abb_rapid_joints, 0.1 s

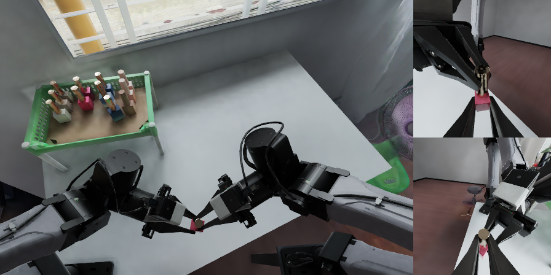R joints 42 70 35 -5 -68 -44, 89 -9 186, -42 88 -23, 89 45 8, 15. L joints -45 71 26 10 61 32, 91 13 143, -34 -89 -30, -93 36 -2, 24. Camera 32 -2 622, 48 -6 -87, -7 -100 3
T_ROB_R: MoveAbsJ [42.4,69.6,34.7,-5.1,-67.9,-43.6], vmax, fine, tool0;
T_ROB_R: g_MoveTo 15.1;
T_ROB_L: MoveAbsJ [-45.5,70.8,25.8,10.1,60.8,32.5], vmax, fine, tool0;
T_ROB_L: g_MoveTo 23.9;

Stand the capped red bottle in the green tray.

T_ROB_R: MoveAbsJ [45.4,61.5,24.6,13.2,-54.1,-22.0], vmax, fine, tool0;
T_ROB_R: g_MoveTo 0.0;
T_ROB_L: MoveAbsJ [-49.9,62.5,18.1,24.3,47.5,15.0], vmax, fine, tool0;
T_ROB_L: g_MoveTo 0.0;
